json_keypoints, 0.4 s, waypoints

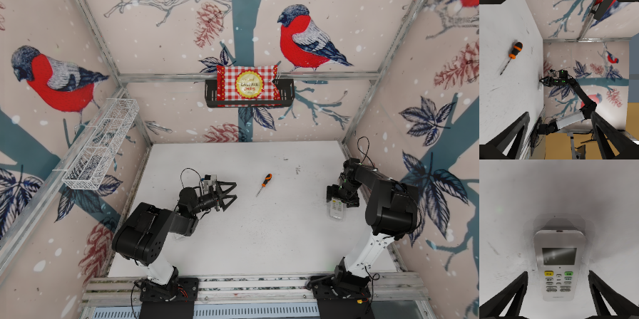R 328 -398 25, 1 -1 -100, -32 -95 0, 84. L 308 75 170, 39 -92 0, 1 0 100, 88. Camera -117 55 875, 64 -1 -77, -1 -100 0
{"right": {"points": [327.3, -397.0, 144.7, 344.7, -348.2, 24.4, 311.2, -447.2, 24.9]}, "left": {"points": [260.9, 184.9, 169.9, 308.2, 74.6, 223.6, 307.7, 74.5, 115.9]}}

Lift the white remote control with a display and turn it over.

{"right": {"points": [322.4, -395.9, 135.2, 336.9, -346.9, 14.9, 303.8, -445.1, 15.5]}, "left": {"points": [260.9, 184.9, 169.9, 308.2, 74.6, 223.5, 307.7, 74.5, 116.0]}}
